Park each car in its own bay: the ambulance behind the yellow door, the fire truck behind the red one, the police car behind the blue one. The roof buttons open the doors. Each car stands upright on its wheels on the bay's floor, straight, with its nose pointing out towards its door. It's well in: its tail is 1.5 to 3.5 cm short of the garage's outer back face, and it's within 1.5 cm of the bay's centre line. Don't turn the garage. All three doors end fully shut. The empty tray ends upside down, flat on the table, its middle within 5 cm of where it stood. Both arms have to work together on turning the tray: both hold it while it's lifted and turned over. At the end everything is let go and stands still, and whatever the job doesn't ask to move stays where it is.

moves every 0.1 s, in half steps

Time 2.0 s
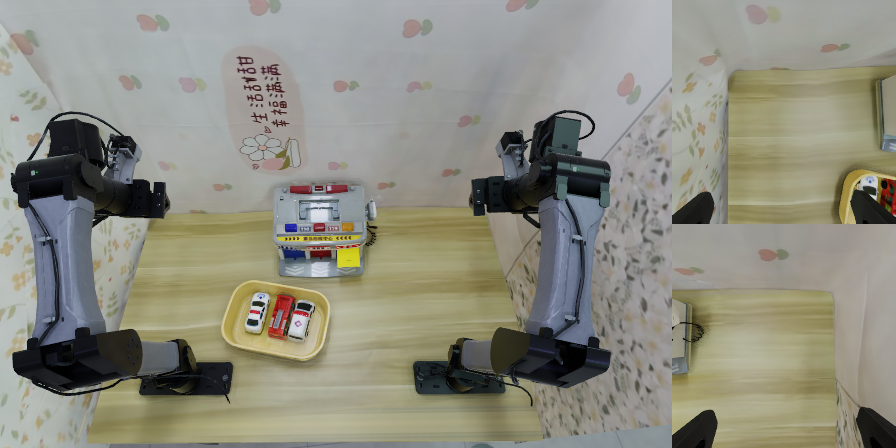C557 R581651361499586550600501501092 L402652360499588548600502500092

R450518479497484494500
R401538458491470489500
R363550437490458485500
R364544431493460481500
R374542432495466479500
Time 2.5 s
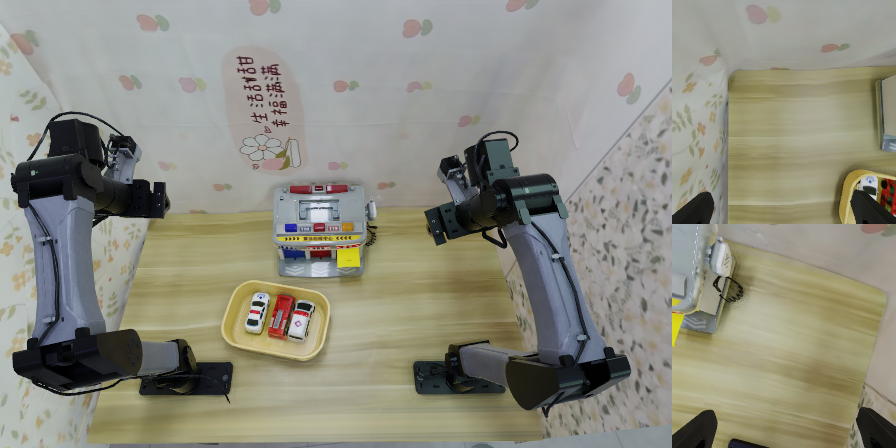C557 R555659351491590542594495532092 L402652360499588548600502500092

R379548437495470479500
R381554439493474479500
R383554444493474479500
R380556447493474479495
R378560447493474479495
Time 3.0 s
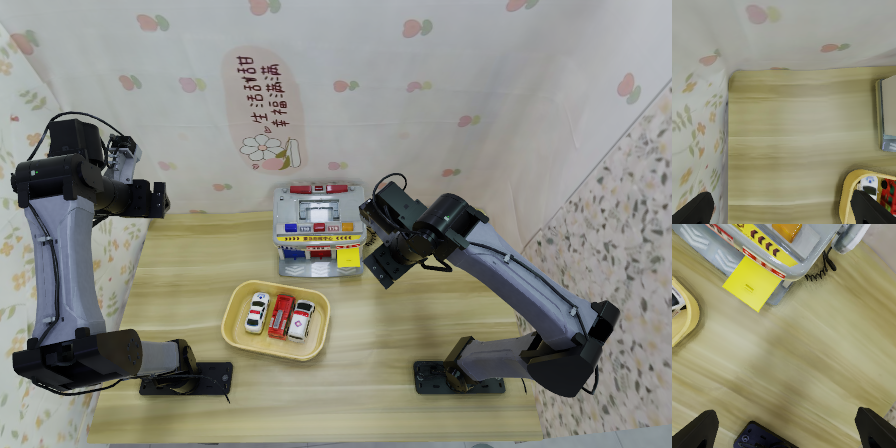C557 R526670336491595531577486563089 L402652360499588548600502500092

R377560441493472479486
R375558438495470481489
R371552438494468483482
R365544439496464487487
R363542437495462489481
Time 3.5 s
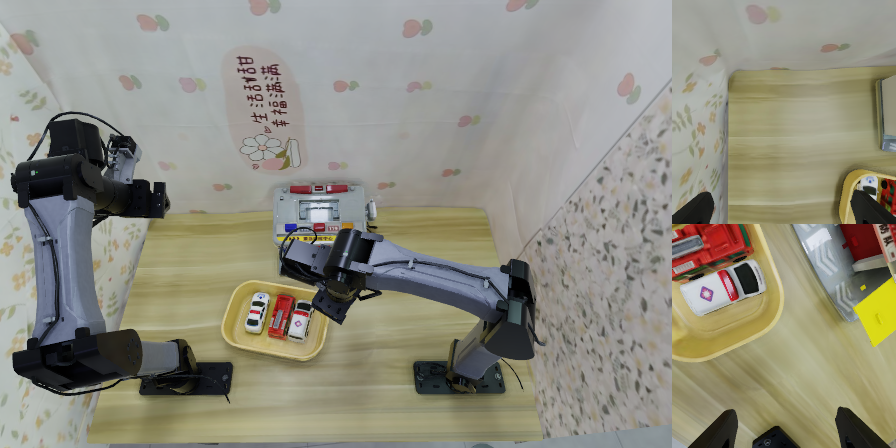C557 R499684320498597522553482583062 L402652360499588548600502500092

R364546431492460487487
R365550425490456485481
R367552421486454482487
R397558425486460482488
R431564430488468482495
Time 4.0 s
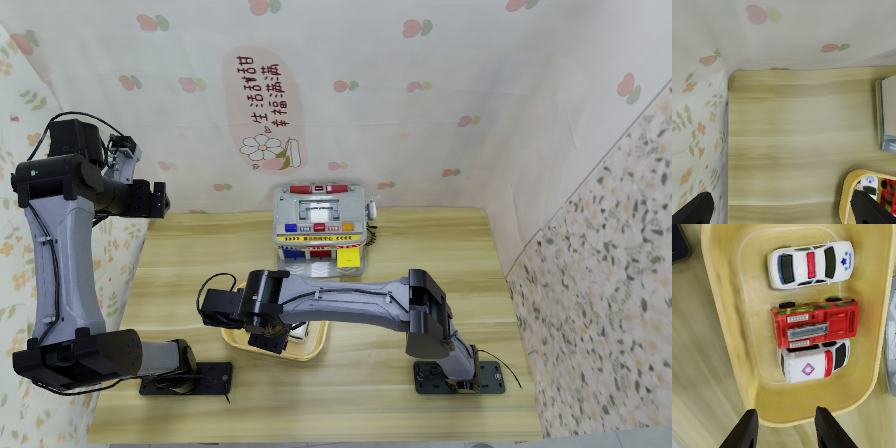C557 R468696307497598518527483595037 L402652360499588548600502500092

R476568440490480483500
R491570446494490485500
R499550464495496491500
R505536478495498491500
R508526489495502493500
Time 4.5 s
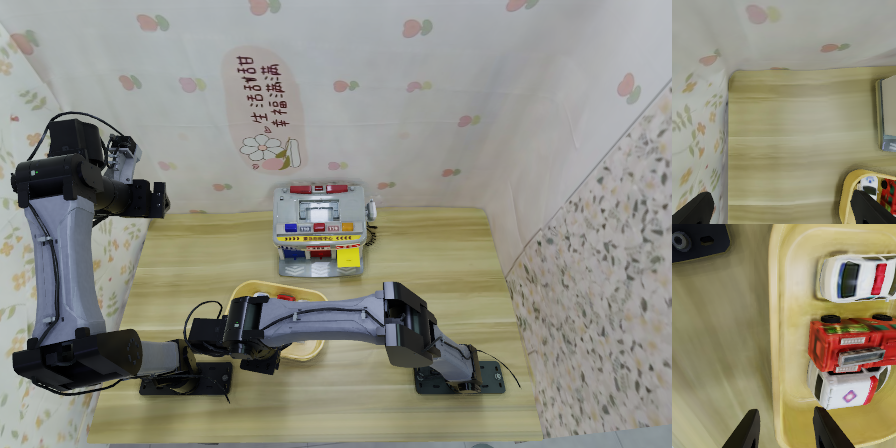C557 R465703300500599517519484597036 L402652360499588548600502500092

R509520491495502493500
R511520491497502492500
R513520492497502492500
R513518494497502492500
R511514493497502494500
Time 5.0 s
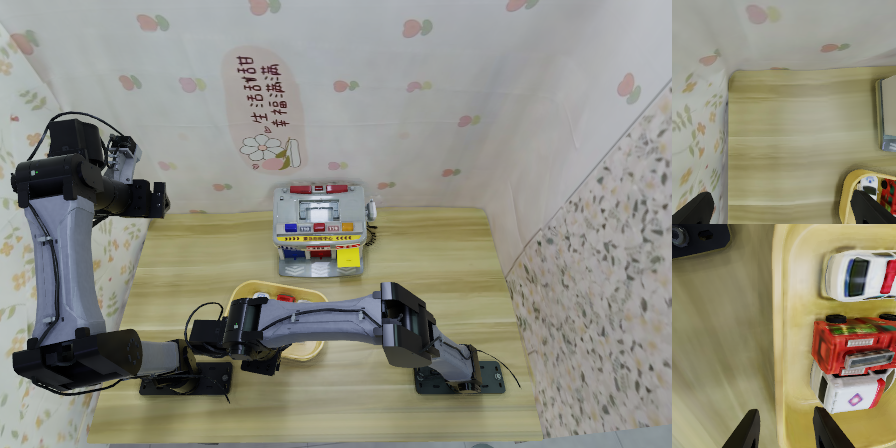C557 R466705299501599516519484597036 L402652360499588548600502500092

R507506495
R505500497
R504498499
R504498499
R504498499
R504498501
R504498499
R504498499
R504498499
R504498501
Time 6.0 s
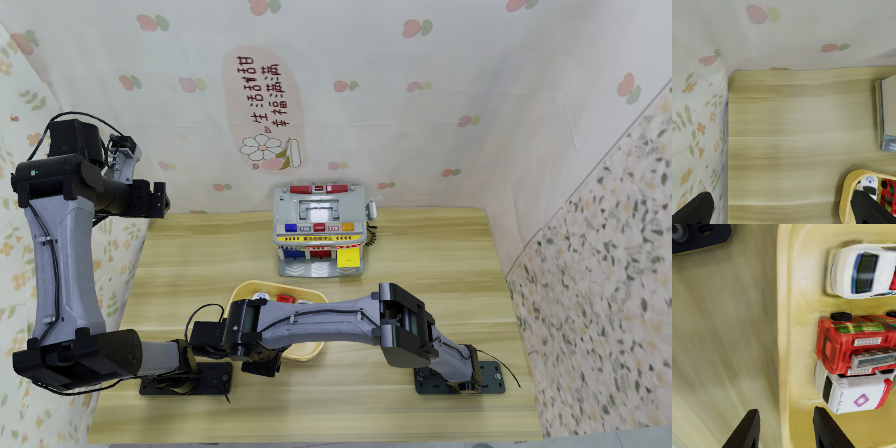C557 R466706299502599515520485597036 L402652360499588548600502500092

hold
hold
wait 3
R501512506
R505524511
R505534511
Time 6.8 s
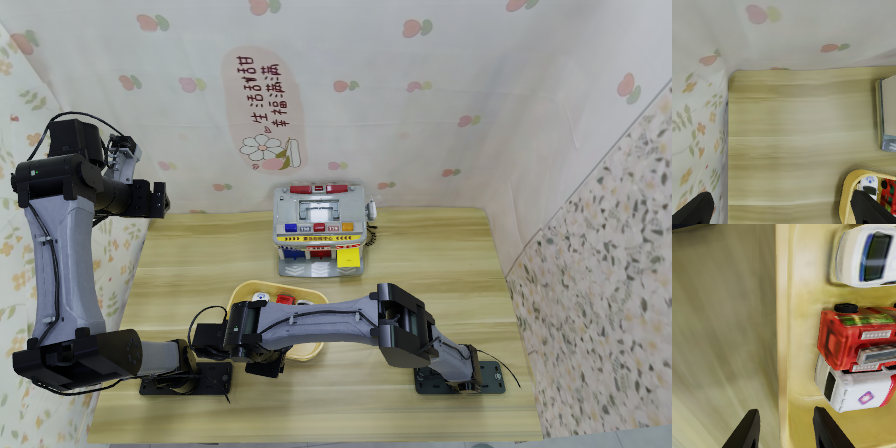C557 R469709299507599515519484597036 L402652360499588548600502500092

R493534509
R479528507500498512483
R475528507500498514483
R475518509500498512471
R475508509500498512480
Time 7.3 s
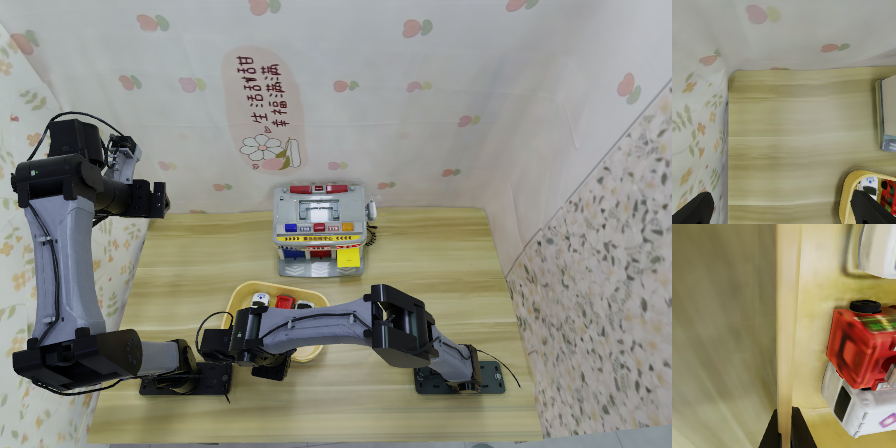C557 R471715299508599515519484597006 L402652360499588548600502500092

R475502507500498512494
R477500509500498512500
R477500507500498512500
R477502507500498512500
R481496509496500512497
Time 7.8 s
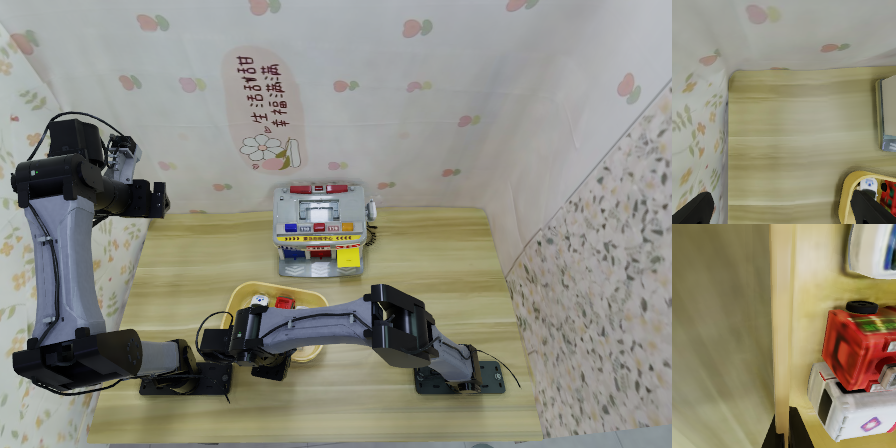C557 R470715298508599514519484597003 L402652360499588548600502500092

R480490511492500511497
R500486502490498513497
R520484489488496513497
R545484468490494511497
R557484451493492507497
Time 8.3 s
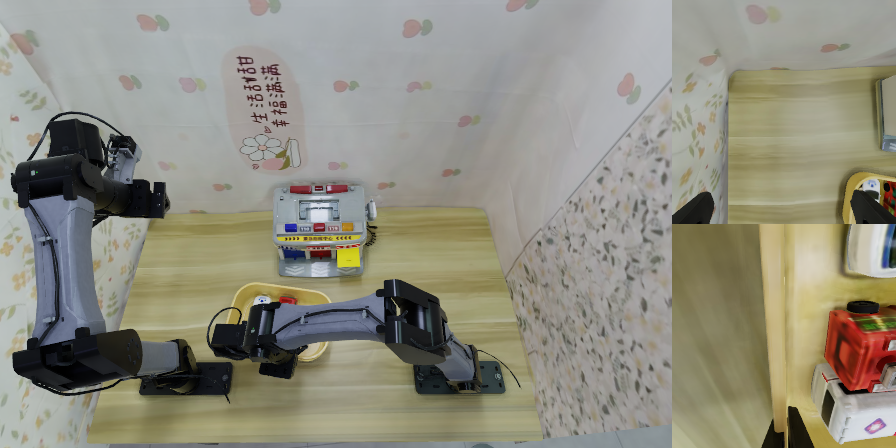C557 R475714298504599511518488598003 L402652360499588548600502500092

R562484428493492505497
R561484407493490505497
R550484386493492505497
R539482376493494505497
R526482370493496505497
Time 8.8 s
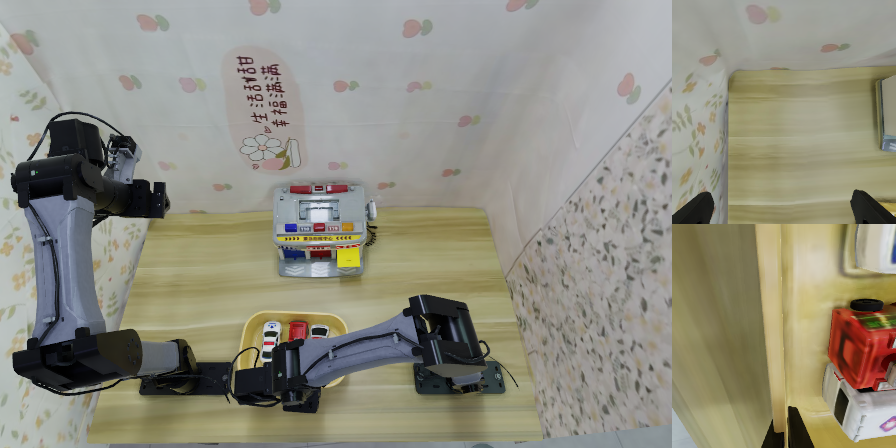C557 R485714280503599511507489599003 L402652360499588548600502500092

R524482370493498505497
R529482377494500503497
R536482384494502503497
R544484399494504501497
R549484408496504501497
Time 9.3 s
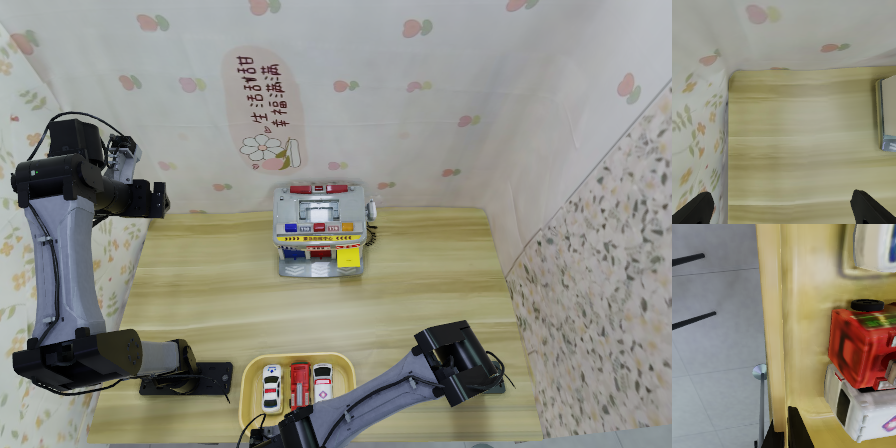C557 R491714258500599511500489599003 L402652360499588548600502500092

R550486426496504499497
R551488438
R539490463500506498497
R529492480502508498497
R521492491500508498521 L546514506
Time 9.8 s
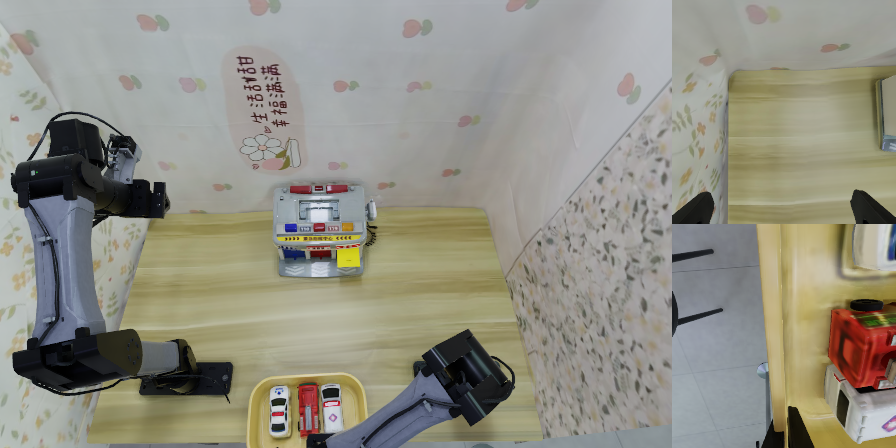C557 R495714249499599512499488599003 L402652360499588548600502500092

R519492497500506498521 L589528512498500500500
R517468494500506498516 L625538517498498500491
R515444490 L625530517502490500491
R517422496500492500500 L614524522506480501491
R520410505498482500500 L611528527506476501495
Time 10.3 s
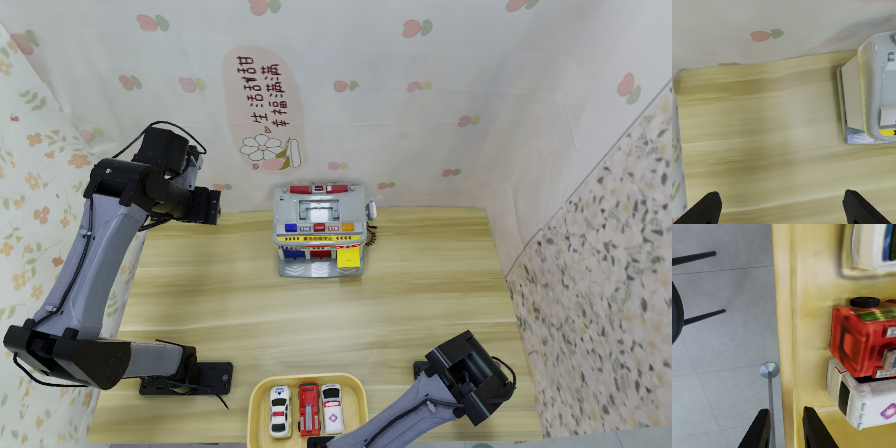C557 R495711247498599511499489599023 L430660362503590543600501491081

R532428535496440497500 L613536532504476501492
R541446556494402497500 L614542534502476500495
R549468569496374499505 L617540532502478500493
R541484572496362501505 L619536532504480501495
R526492558495354509512 L622526535506482497492
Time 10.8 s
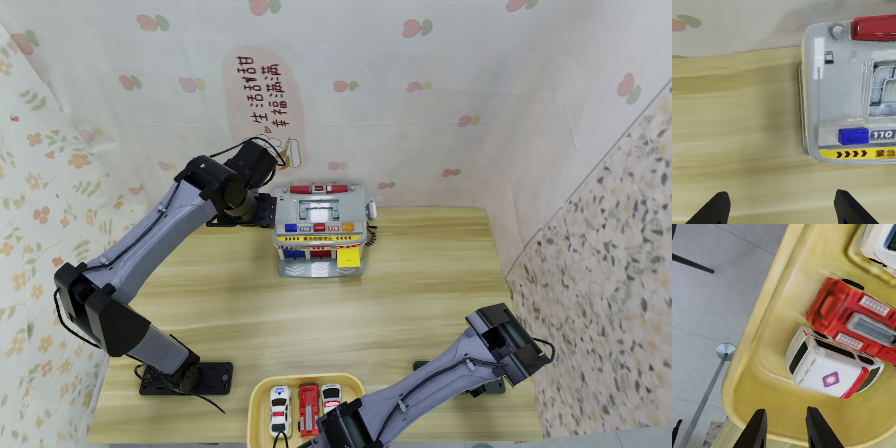C557 R504706259496600507445492583029 L456673365499593537600503495069

R517494551496352514510 L626518537511482495495
R512496544498356518516 L614518534511484495495
R510496542497358520511 L601522528508486497500
R503508525498390518508 L574528520508488499500
R499520510496420514500 L554530516508488499500
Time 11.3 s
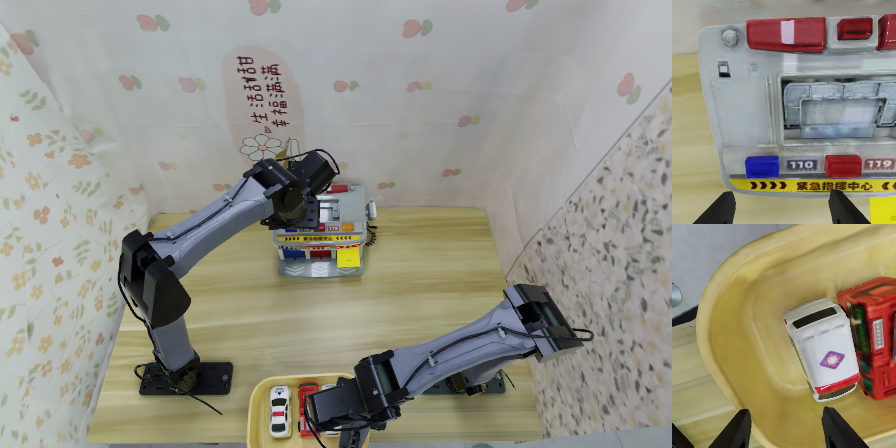C557 R510709270489599499403489523048 L478681369499593537600502499063

R493512493496450512500 L531516512510490499500
R491502489495470509500 L515502510508492499500
R493502493497484506500 L503498508508494501500
R495498493495492503500 L499498506506496503500
R497496495496496501500 L497500506505496505500
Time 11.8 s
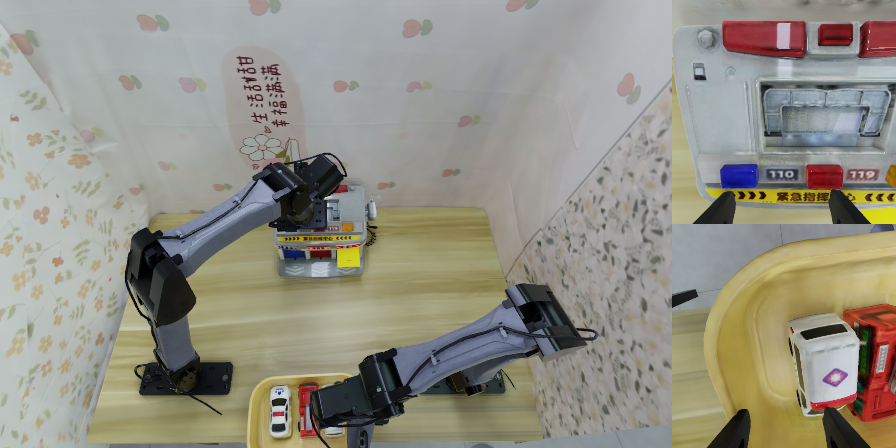C557 R509710270485599497401485507049 L481682370500592540600500501063

R499496496 L495500503503496505500
R501496496 L498500502503498505500
R501496496
R500496498
hold
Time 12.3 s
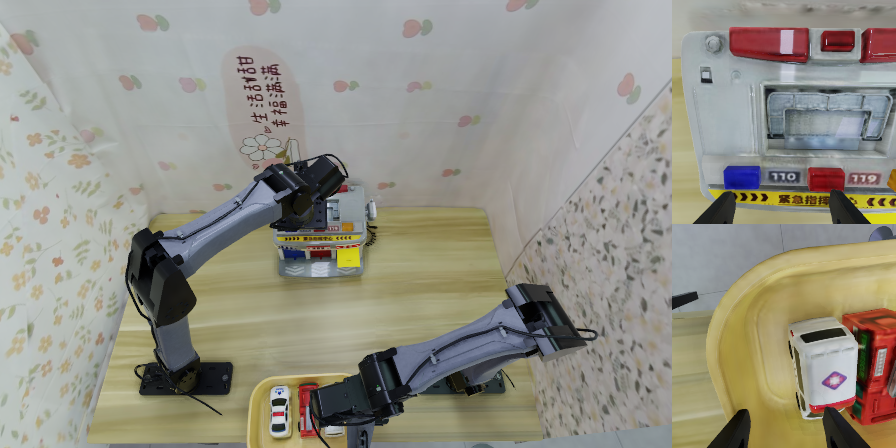C557 R509710269485599495401486506049 L481682371498591542600501502063

hold
hold
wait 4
R487490494502494500500
R477484491502486500500
R477486491502486500500
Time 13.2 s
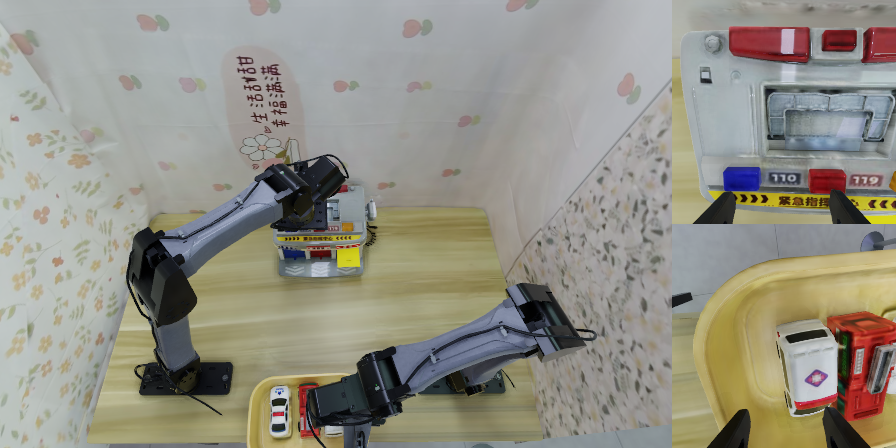C557 R505708268482598494402482504049 L481682371498591542600502502063

R483500490505486495500
R491510491505486491500
R489510490505488491500
R493510493505490491500
R495512493503490490500
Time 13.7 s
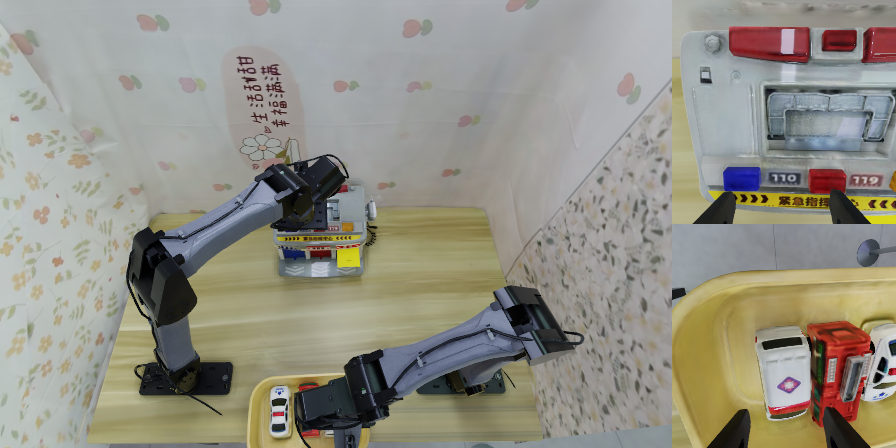C557 R501708267483598494402483499049 L481682371498591542600502502063

R495516493503492490500
R495518493503492490500
R497514494503494492500
R501510494503494494500
R503508494503496496500
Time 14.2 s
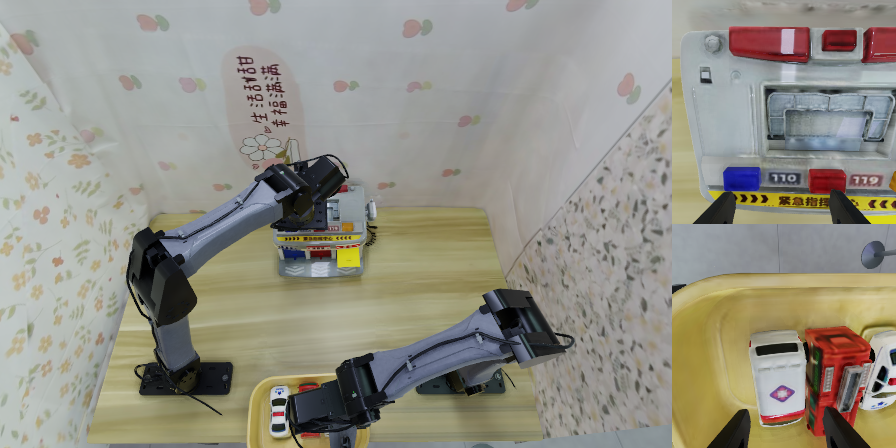C557 R500709267485599495401485496049 L481682371498591542600502502063

R503506494503496496500
R503506494503496496500
R503506494503496496500
R503506496
R502506498
hold
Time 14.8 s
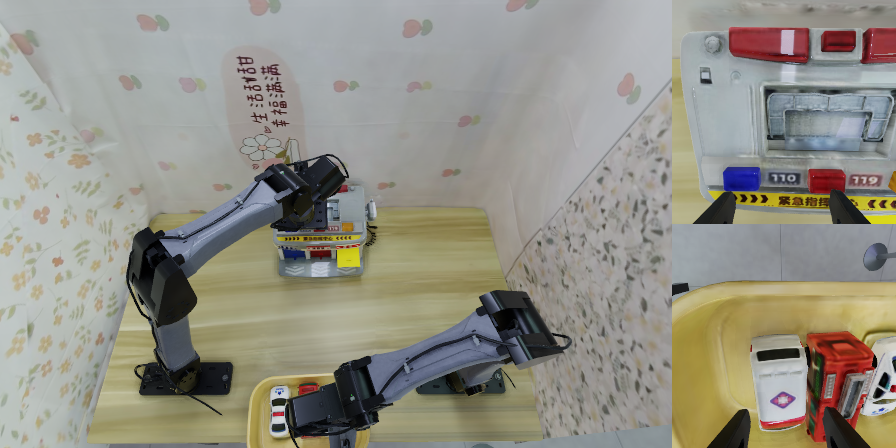C557 R500710266486599495401486494049 L481682371498591542600502502063

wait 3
R504500501 L501518496503500496500
R506498499 L501536494505502493500
R506516499503500492500 L499546492503502496500
R506534501504500486500 L503532494503502496500
R506548503507500481500 L504516499501502496500
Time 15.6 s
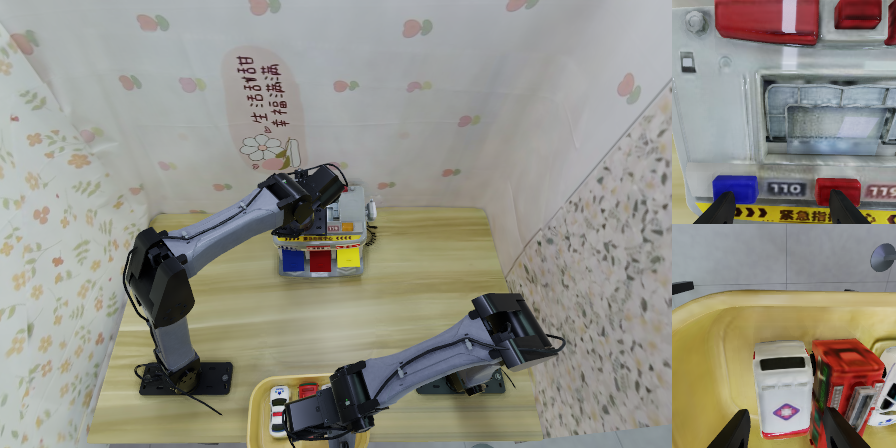C557 R501713265491599496401491493049 L480688370497591542600502502063

R506554503507500479500 L503520496498502500500
R502542502504502482500 L501520496
R502532502504502486500 L499520496
R502516502503502492500 L499494490
R504508503 L500470482
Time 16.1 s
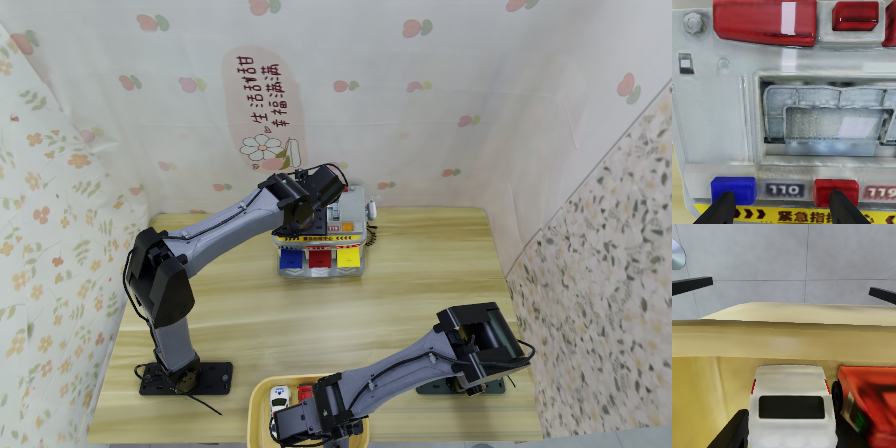C557 R501720265501600499400501493049 L481687370498591542600502502063

R504502503 L492454467502508498500
R504502503 L484448455508514497500
R504502503500500498460 L459462430519526495500
R504502503500500498460 L441468415527536492500
R504498503500500500460 L441474415538544485500
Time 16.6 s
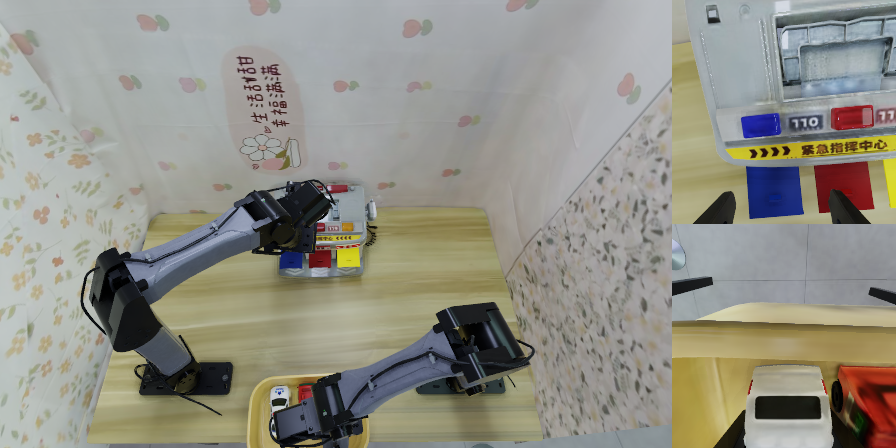C557 R501720265501600499400501493043 L474684357504589545599501489063

R504494503500502502460 L459476430547546480500
R504472503497502510460 L476494438549548480500
R502450502495500520490 L490508442549546480500
R502418502492500531490 L500522443547546480508
R504396503488500541490 L506530444547544478508
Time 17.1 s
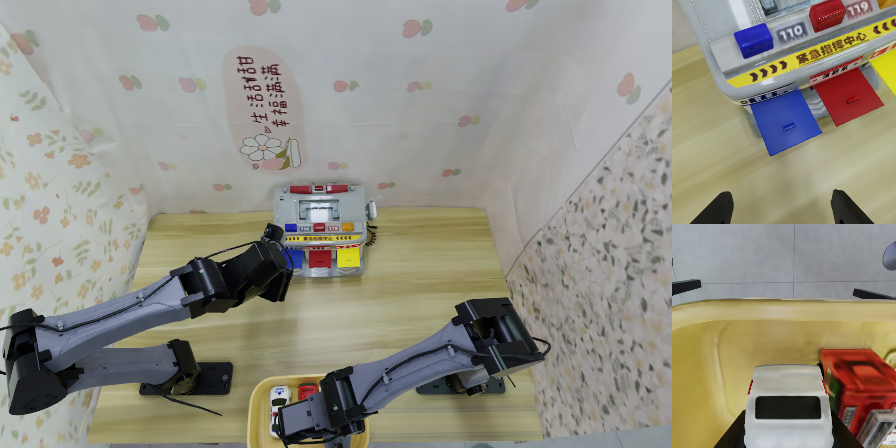C557 R499713265491599496401490493043 L467689339528577558591499458068

R511400508497518510490 L510532445547542478509
R518416513506536475490 L512532445548540476505
R531444537505576462490 L514510472537526479500
R552466562503610464490 L514490498527510481500
R586482591500638472490 L516474516519500482500
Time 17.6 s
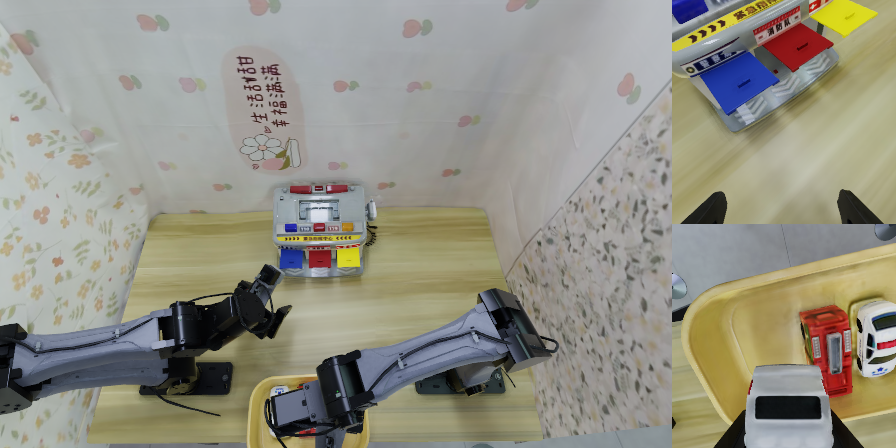C557 R500699269497600498403497525043 L468696329546564562579503439075

R583480604500656484490 L510480515512498486500
R577478603501664494490 L505488511510498489500
R569480598500668498490 L503492508507498491500
R553488598500668498490 L503492506507498493500
R543496597500668498490 L501490506505498495500
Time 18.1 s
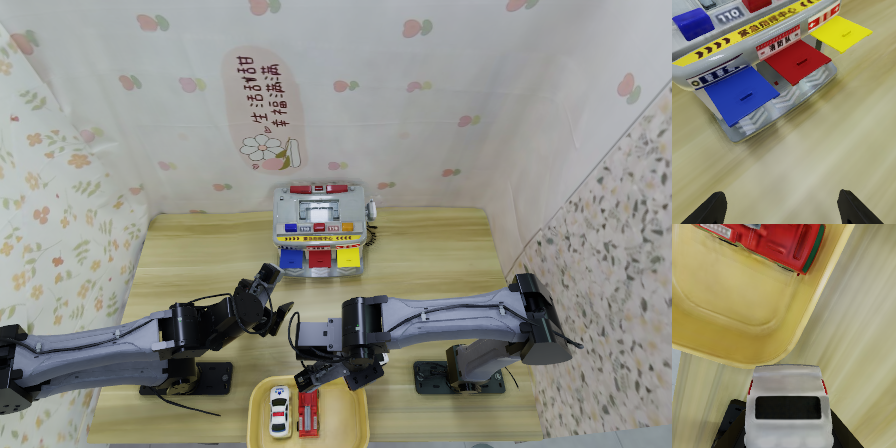C557 R509696290500600499469501595043 L469695330548560564579502439075

R537500596500668498490 L501492504
R534500593500666498490
R530500593500666500490 L530500474513488492500
R526502592502664500490 L558502447524478487500
R514506593502664500490 L580500428535466479500
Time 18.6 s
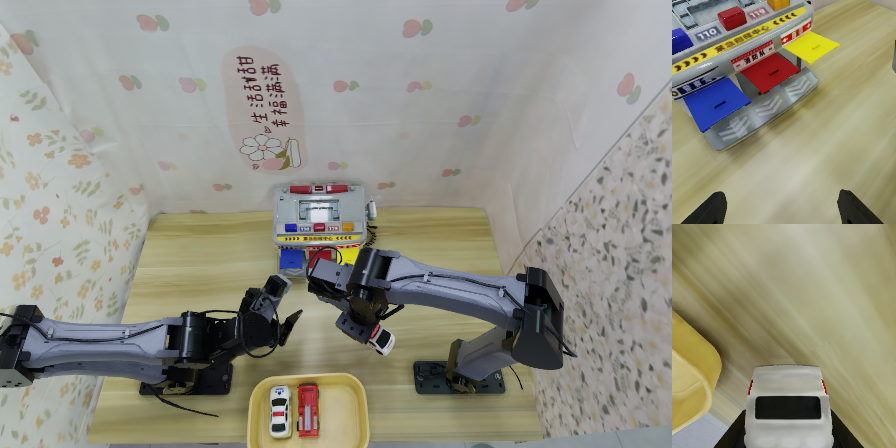C557 R514696311500600499566500576043 L476695323550554568578506438075

R499508595502662500490 L577496440538448473500
R484510599502660502490 L581466457542442457500
R478510602505660505490 L588448460541446449500
R476508588507640505490 L586462479532458458500
R476506573507622507490 L583482495524472475500
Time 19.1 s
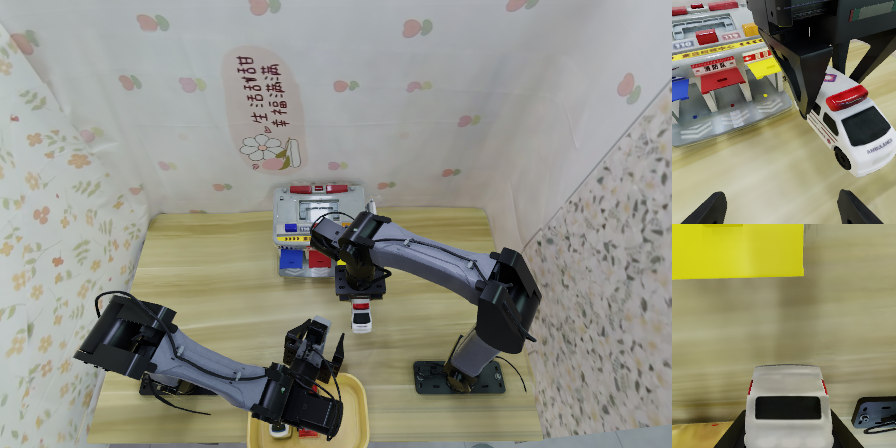C557 R514699328504600498600496493043 L496697311537532587592503460075

R481502548507582507490 L563492523518482488500
R486500530507552507490 L555494540513490496500
R489498519507528507490 L542494562510492499500
R490498517505518507490 L539496568507496505500
R490498515505512507490 L524506548507500509500
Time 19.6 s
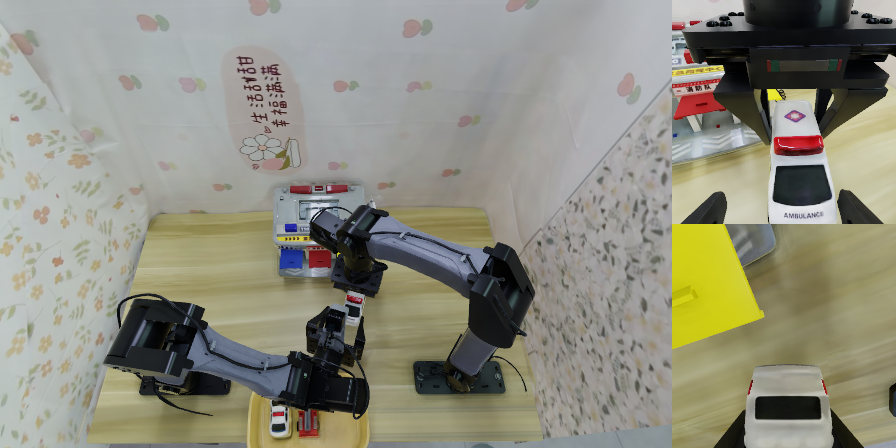C557 R513699331503600498595497469043 L505694320532524591594497467075

R490498515505510507490 L515512522504504513500
R492498515505508505490 L510518501502506512500
R494498511503504505490 L504520499500504512500
R497496506 L500524500498504512500
R498498502 L498526500498502514500
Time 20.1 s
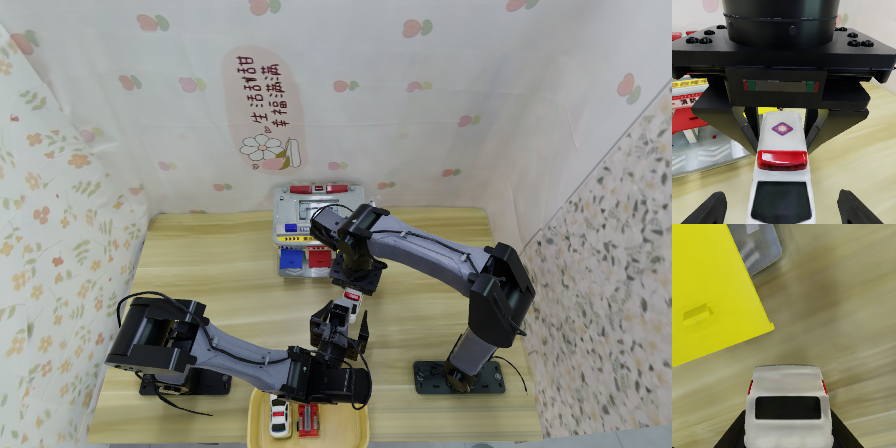C557 R512699333501600500594499465043 L507693321533522592594498466075

L498524500498502512500
L498520500499502510500
L498512500499500508500
L496506501499500506500
L498504502
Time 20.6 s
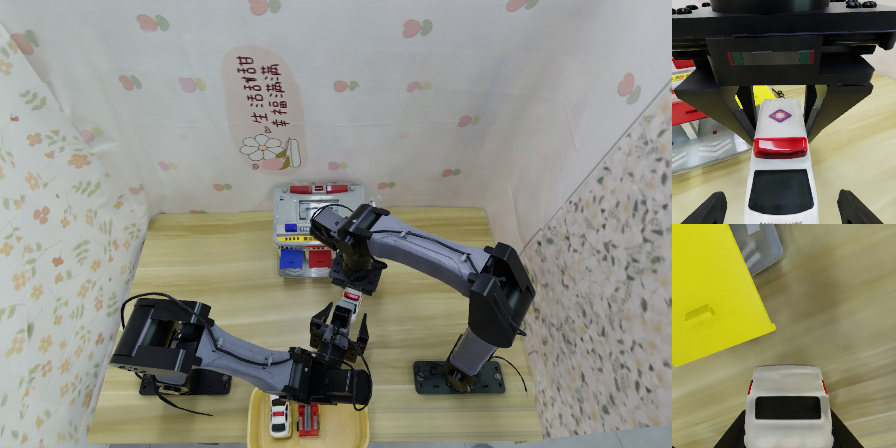C557 R512699333500600500594500465043 L507696321533525591594503465075

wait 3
L502496500
L502496500
L502496500
L502496500
L502496500
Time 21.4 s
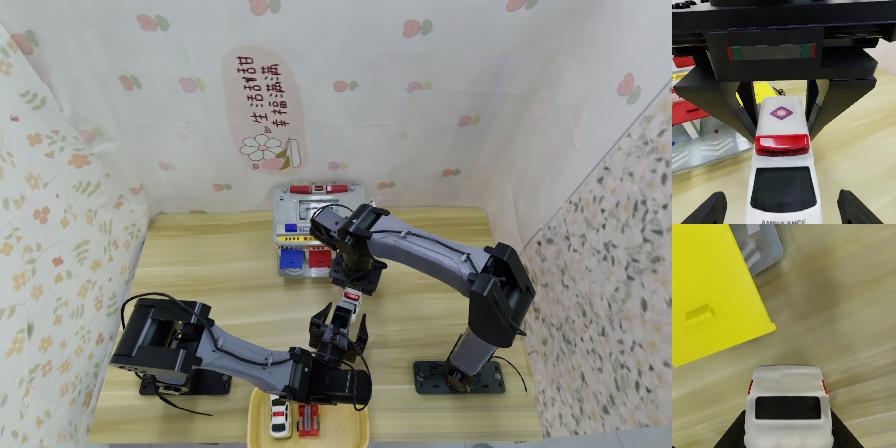C557 R512699333500600500594500465043 L506696321533525591594504465075

L504496501
L503498496500500498495
L501500492500502500495
L501502494500502500493
L501502494
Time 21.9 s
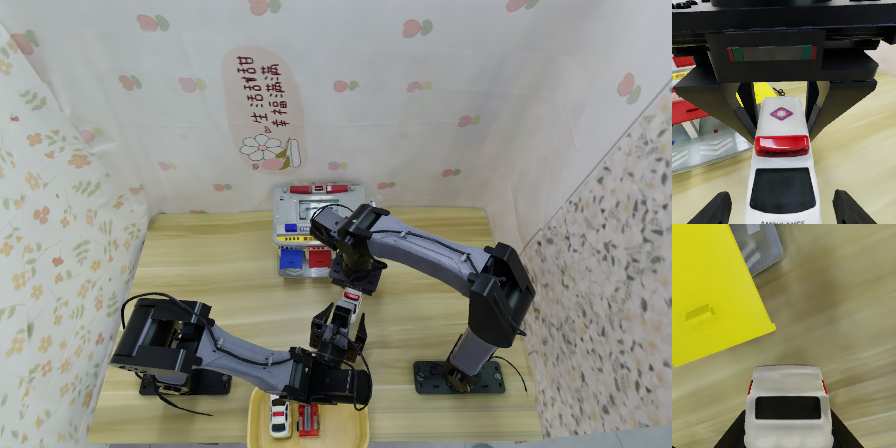C557 R512699333500600500594500465043 L507696321533525591594503465068

L501502494
L501502494
L501502494
L501502494
L501502496502502502460
L498500498502500502460
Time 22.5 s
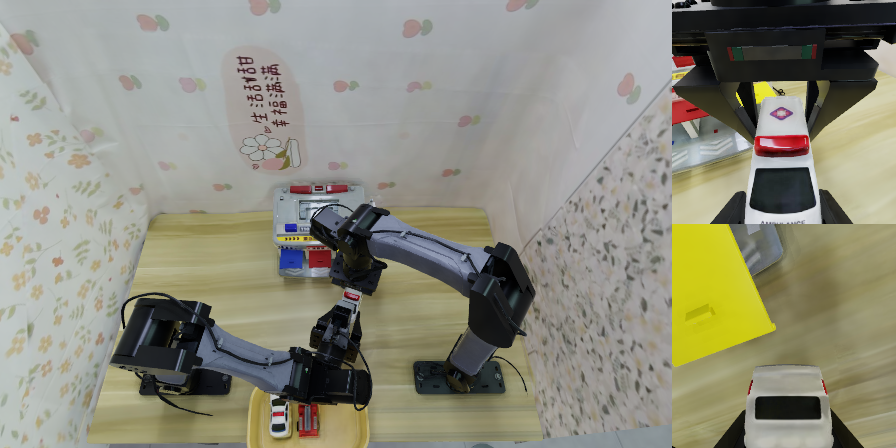C557 R512699333500600500594500465043 L507696321533525591594503465045

L498500498502500502460
L498500498500500500460
L498500498502500502460
L498500498502500502460
R500498500500500500527
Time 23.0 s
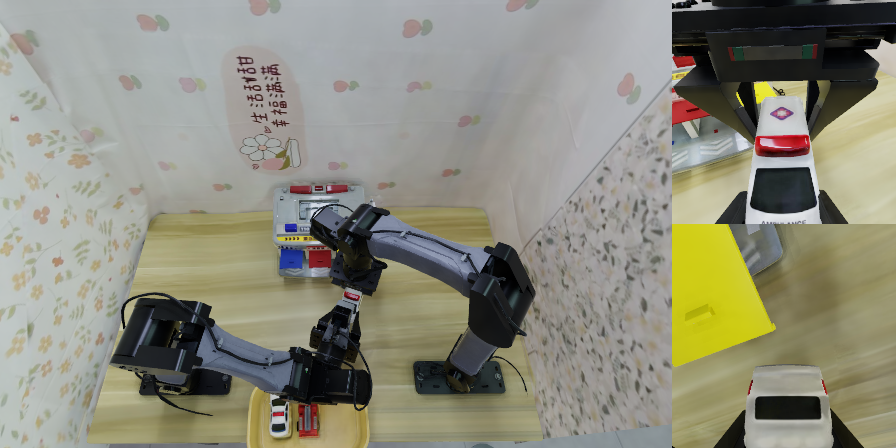C557 R512699333500600500594500465044 L507696321533525591594503465043

R500498500500500500527
R500498500500500500524
hold
L500496502
L502494502
R513464496500498498500 L506514503498500500490
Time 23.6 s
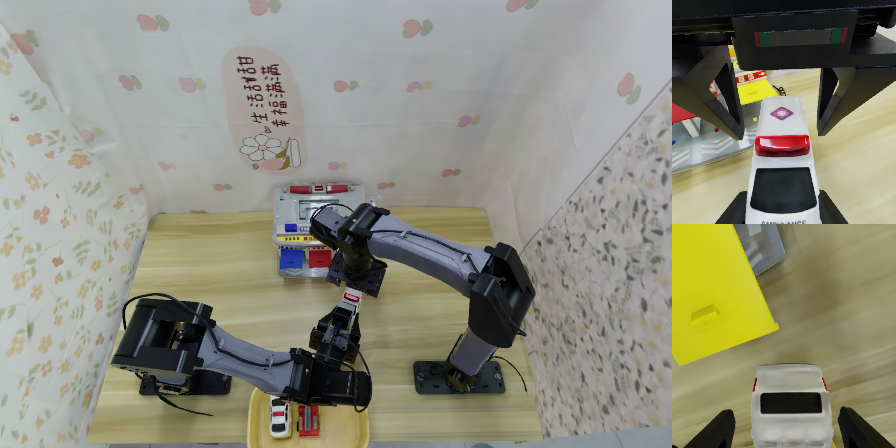C557 R511699334500600500594500465069 L506697321533526591593505465043

R521426495500496498500 L512532504496500501490
R560428478500476498500 L515552508494498503490
R601452457497458495500 L518560515490498501490
R642494437493440489500 L519556523487496494490
R653518428492426485500 L516548532485492490490
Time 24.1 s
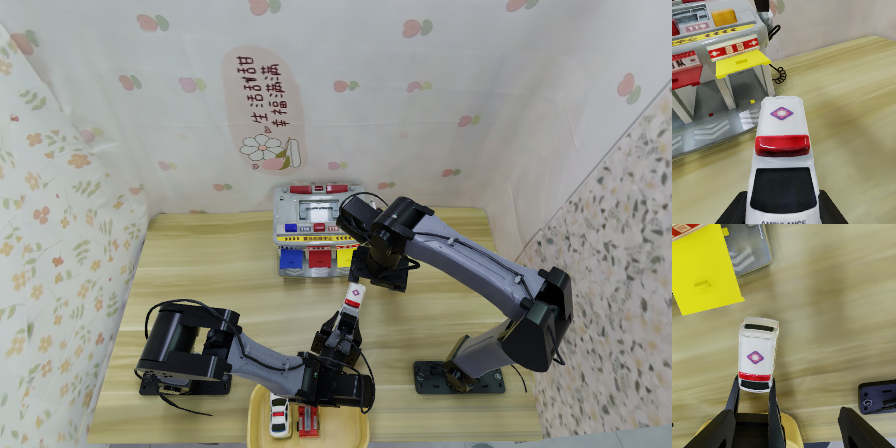C557 R524687330495600505598506483069 L507708322530529591593512465043

R651530428492418485500 L511530552486484488490
R647530431494412487500 L507516566486480486490
R600524451491434489500 L502500575490478485490
R555520469491454491500 L495496578491476489490
R518518486489472490500 L492494572495478493490
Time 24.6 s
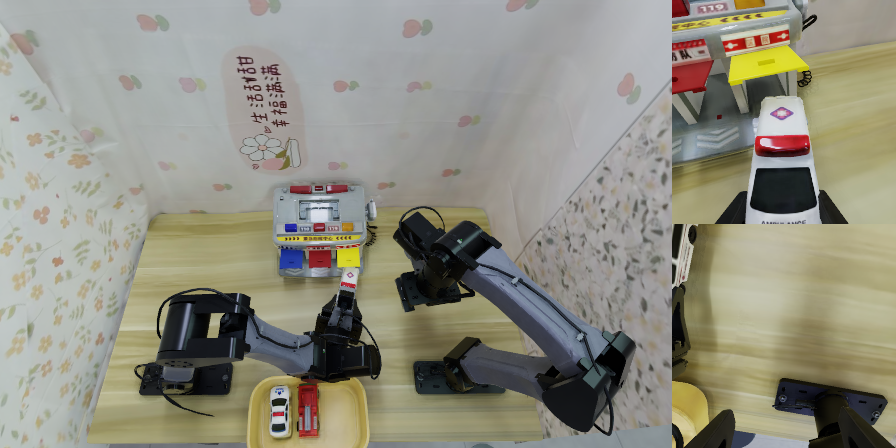C557 R544688321496600505598503520069 L506710334518532593597507478043

R510522489489484490500 L493492568497478495490
R508520489489492490500 L494498546496486497490
R508520489489496490500 L494502525496492499490
R507516491491500493500 L496506512
R505510495495500495500 L499506508
